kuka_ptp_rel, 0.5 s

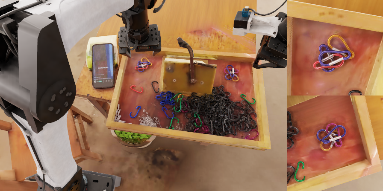R joints -2 111 98 -71 -8 -74, 395 -219 134, 11 14 -98, 95 -31 6, 69. L joints -18 119 100 -68 -2 -28, 397 105 90, 7 2 -100, 17 -99 0, 70. Camera 62 7 558, 38 14 -91, 16 -98 -8

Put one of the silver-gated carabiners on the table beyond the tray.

R: PTP_REL {A1 2.01, A2 7.59, A3 0.27, A4 4.04, A5 2.01, A6 -8.58}
R: GRIP(59.0)
L: PTP_REL {A1 0.63, A2 0.06, A3 -2.62, A4 3.09, A5 -0.18, A6 1.45}
L: GRIP(60.0)
